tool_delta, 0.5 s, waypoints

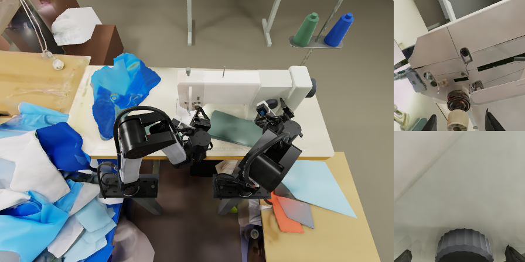R 303 692 484, 1 9 100, 71 -70 6, 87. L 12 715 466, -1 4 100, 35 -94 4, 43. Camera 1077, 1 88 47, 100 -1 0

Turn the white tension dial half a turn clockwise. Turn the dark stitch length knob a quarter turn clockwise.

R501502500499500500501 L498499500500500501501
